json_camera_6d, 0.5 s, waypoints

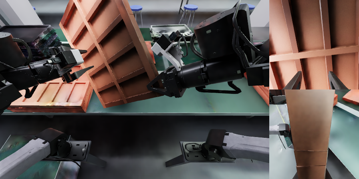R 56 -15 335, -74 17 65, 56 -39 73, 24. L -162 -100 371, 72 -41 56, 34 91 24, 49. Camera 551, -1 -62 -79
{"right": {"position": [0.056, -0.015, 0.335], "rotation": [-0.378, -0.906, -0.192, 0.556, -0.388, 0.735], "gripper": 0.024}, "left": {"position": [-0.162, -0.100, 0.371], "rotation": [0.606, -0.017, -0.795, 0.339, 0.910, 0.239], "gripper": 0.049}}

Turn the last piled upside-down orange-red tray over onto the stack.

{"right": {"position": [0.049, -0.024, 0.332], "rotation": [-0.350, -0.907, -0.234, 0.542, -0.400, 0.739], "gripper": 0.000}, "left": {"position": [-0.162, -0.101, 0.367], "rotation": [0.602, -0.014, -0.798, 0.352, 0.902, 0.250], "gripper": 0.050}}
